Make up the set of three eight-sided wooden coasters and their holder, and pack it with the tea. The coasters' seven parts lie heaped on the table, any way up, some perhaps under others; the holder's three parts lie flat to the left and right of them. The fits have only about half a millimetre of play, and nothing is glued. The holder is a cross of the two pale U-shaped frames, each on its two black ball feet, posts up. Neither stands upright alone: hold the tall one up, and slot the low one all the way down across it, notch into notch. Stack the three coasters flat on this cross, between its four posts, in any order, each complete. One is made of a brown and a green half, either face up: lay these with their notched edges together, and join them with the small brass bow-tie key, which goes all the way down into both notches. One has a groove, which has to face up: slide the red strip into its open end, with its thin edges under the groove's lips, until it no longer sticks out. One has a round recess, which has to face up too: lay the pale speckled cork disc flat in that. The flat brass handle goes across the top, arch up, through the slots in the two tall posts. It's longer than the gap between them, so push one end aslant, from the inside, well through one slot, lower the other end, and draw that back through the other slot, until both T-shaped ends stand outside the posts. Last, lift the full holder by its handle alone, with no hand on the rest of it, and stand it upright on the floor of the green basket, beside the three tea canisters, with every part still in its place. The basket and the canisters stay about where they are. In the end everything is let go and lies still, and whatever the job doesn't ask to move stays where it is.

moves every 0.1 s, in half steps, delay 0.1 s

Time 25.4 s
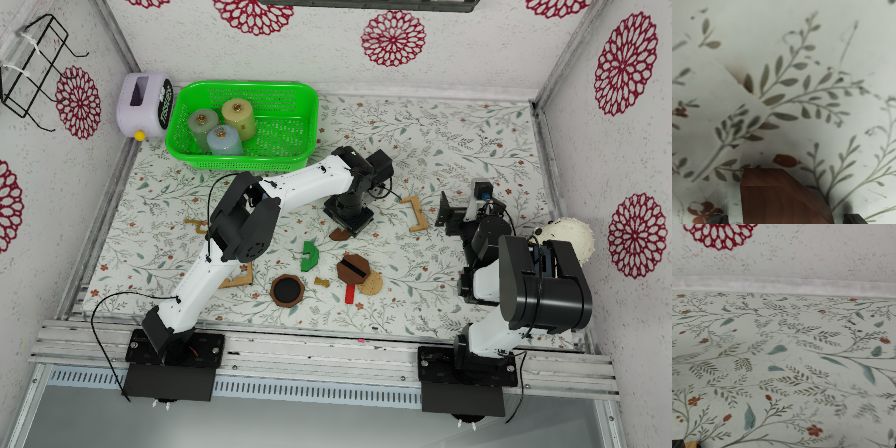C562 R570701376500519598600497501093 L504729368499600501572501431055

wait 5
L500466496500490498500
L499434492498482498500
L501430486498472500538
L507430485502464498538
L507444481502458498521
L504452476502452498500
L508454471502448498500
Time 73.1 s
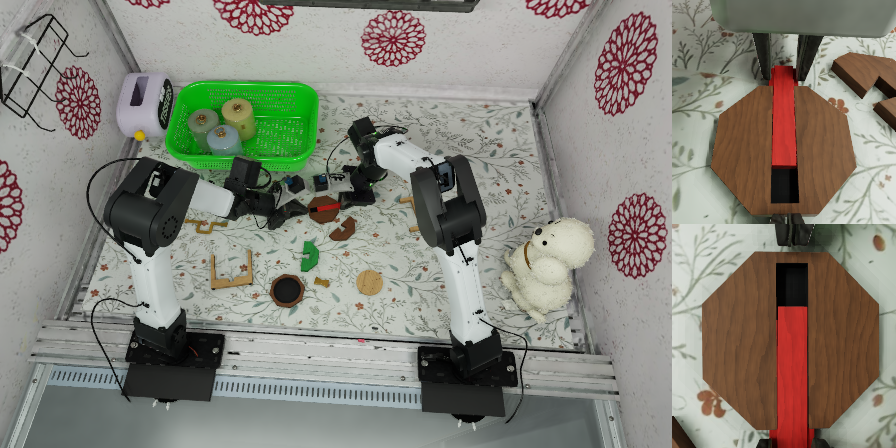C562 R504727384458591494478497598019 L481729382582554516520499402004

R499504492496502506500
R499504492496502506500
R499504492496502504500
R499504492
R499504492
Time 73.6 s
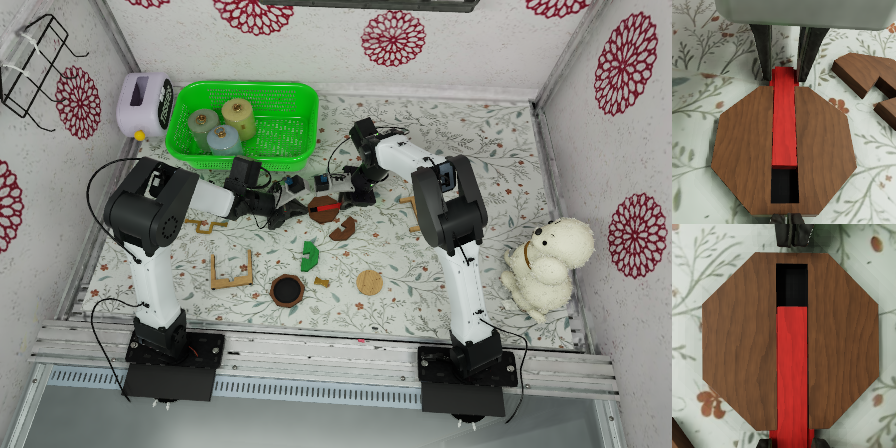C562 R504727384457590494479496598019 L481729382582554517520499402004

R499504492
R500502494
R498502494
R498502496
R498502496
R500502496
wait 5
R500502498498500500515
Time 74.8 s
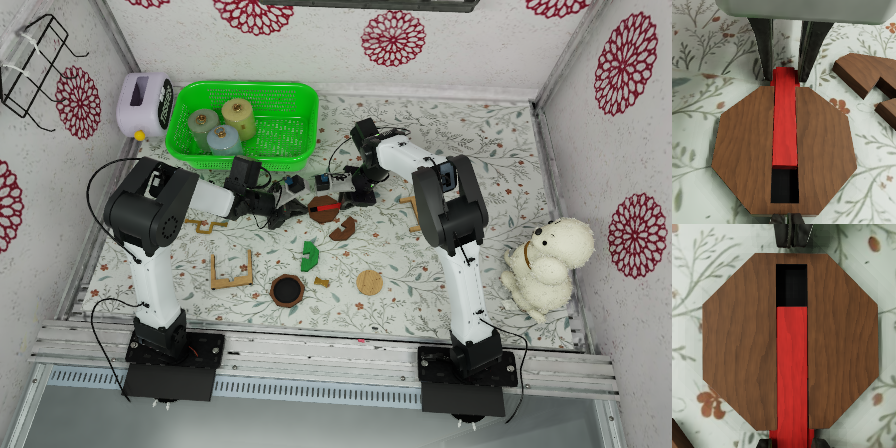C562 R504727384456590494479497598019 L481729382582554517520499402004

R500502498498500500515
R502502500500500500509
R502502504
R502502504
R500498506
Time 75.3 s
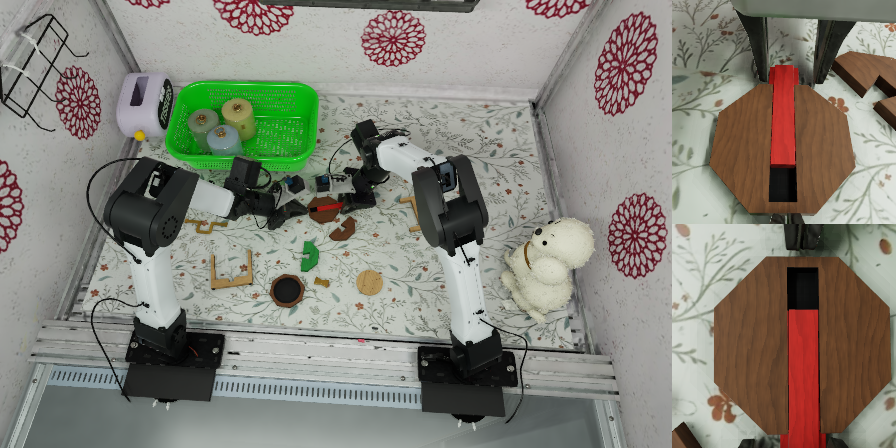C562 R504727382455589492479498598033 L480729382582554516520499402004

R500500506
R502500504502498498500
R510502505500498496500
R517502507
R521502508500498494500
R519504511500498494500
R523504512502498494500
R525508514501498492500
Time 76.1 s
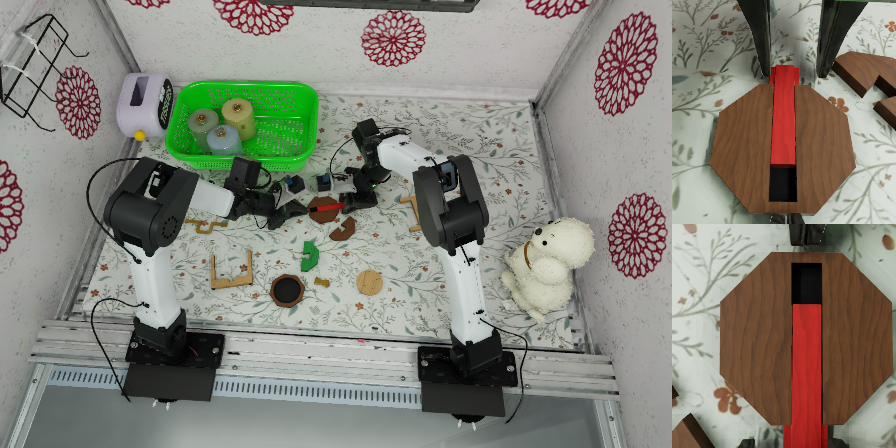C562 R505726382456589491479499598033 L480729382582554516520499402004

R529512514499498492500
R527512514499498492500
R523516512499498492500
R519518507499498492500
R516518505500498494500
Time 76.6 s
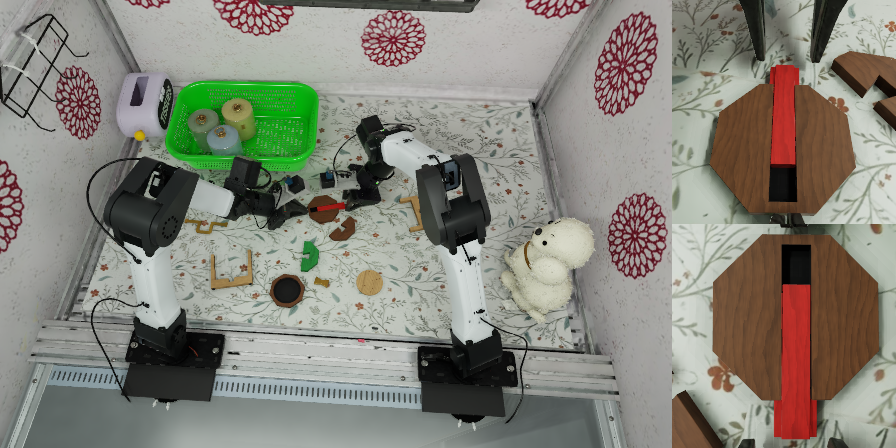C562 R507726383457590491479500598033 L480729382582554516520499402004

R515516507500498494500
R515516507500498494500
R512514505
R508508503
R504502502
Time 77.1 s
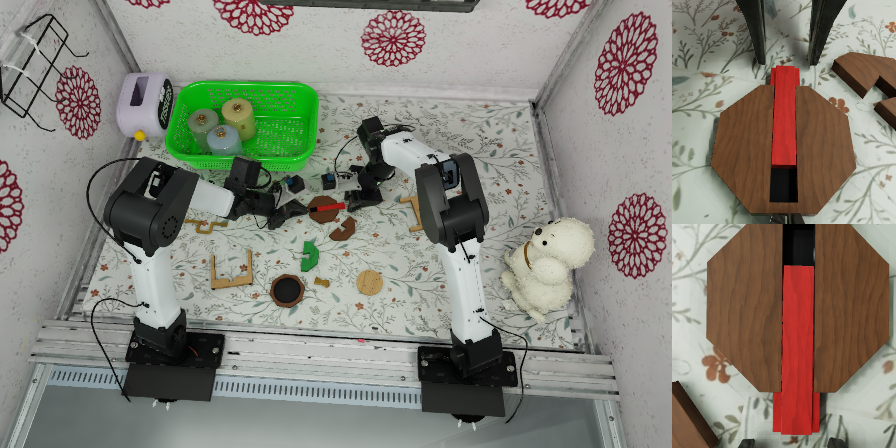C562 R509727384458590490478500598033 L480729382582554517520499402004

hold
hold
hold
R502500502500502500495
R502500502500502500495
R502500502500502500490
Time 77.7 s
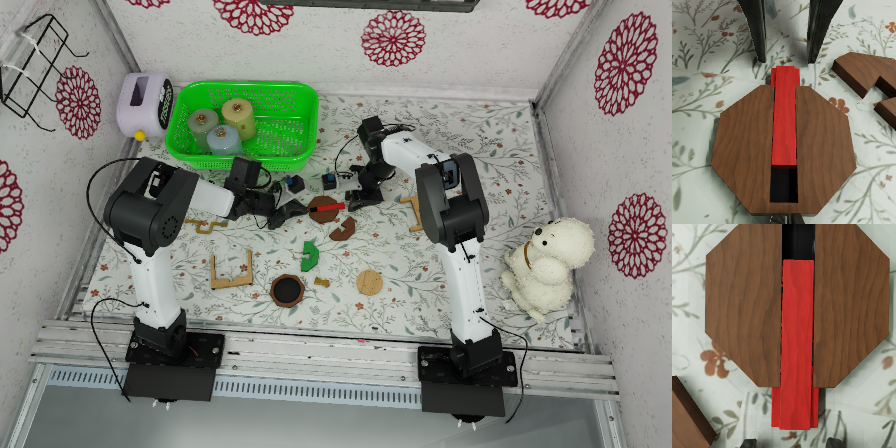C562 R509727384459591491478500598029 L480729382582554517520499402004

R500500500500502500490
R492500497500500500490
R481500493500500500490
R475500494500500500491
R471500494500500500493
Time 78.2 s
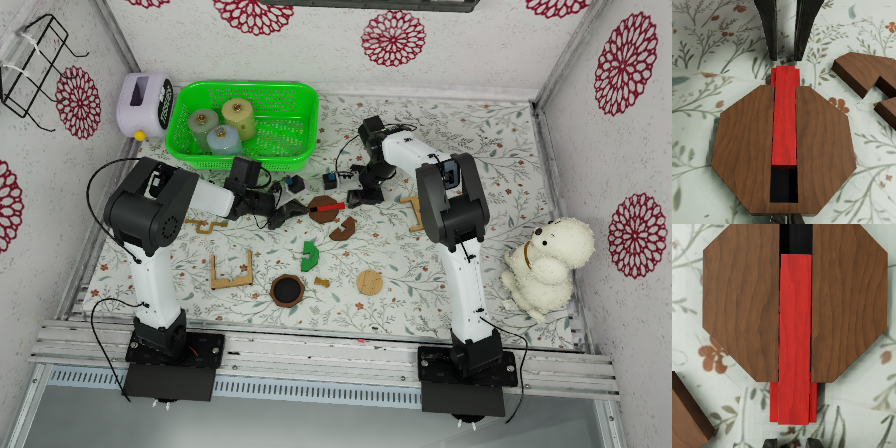C562 R509727384459591491479501598011 L480729382582554517520499402004

R469500494502500502495
R465500495502500502495
R471500494
R473500494
R473500494
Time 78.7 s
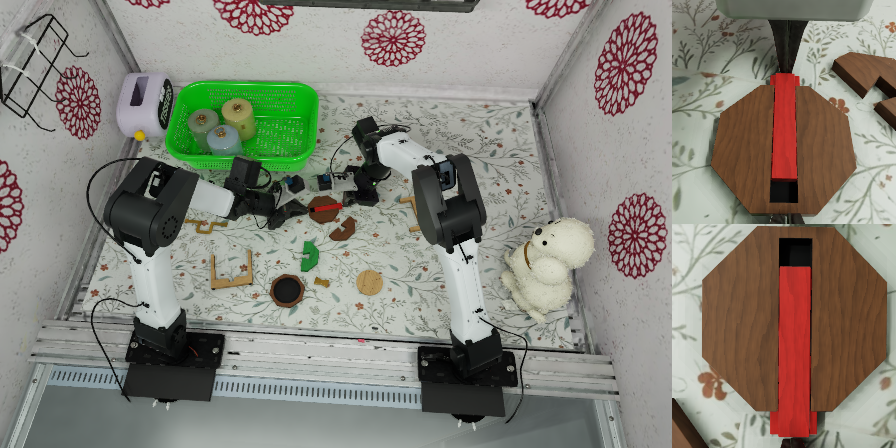C562 R506727384459591491479500598000 L480729382582554517520499402004

R475500494
R478500496
R482500495
R486500497
R486500497
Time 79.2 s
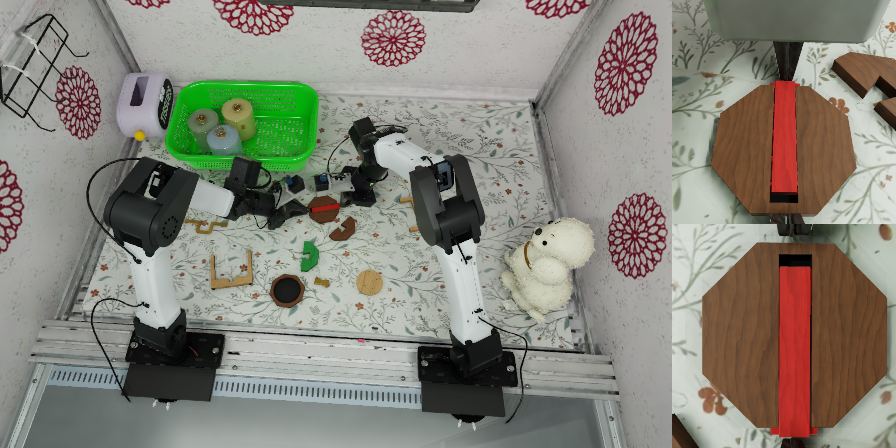C562 R505727383459591491479500598000 L480729382582554517520499402004

R486500497
R486500497
R492500497
R496500498
R496500498
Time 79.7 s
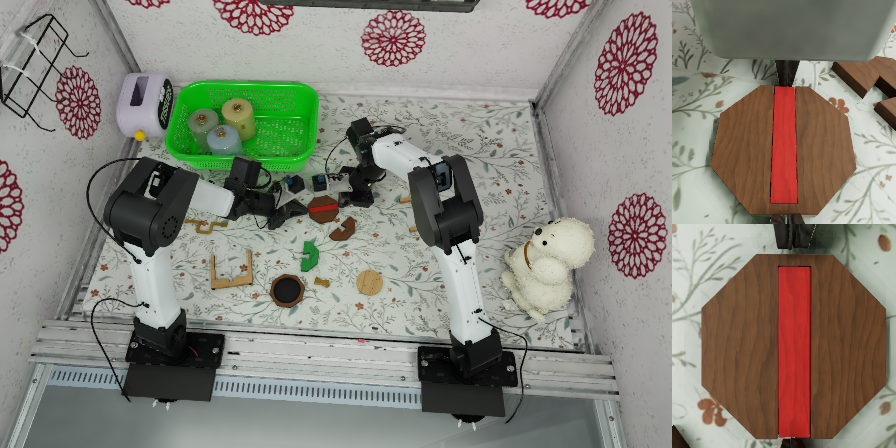C562 R503727383459591492479500598000 L480729382582554517520499402004

R498500496
R498500496
R498500496
R498500496
R498500496
R498500496
R498500496
hold
R506482494496498498500 L492484495496500502500
R514466493494500498500 L481468487492498505500
R514436501500500500500 L471444488490494507500
R515410511508502501500 L464420497492488507500
R519414487510504499540 L452434502489480511500
R527420458512504495540 L444458504483474515500
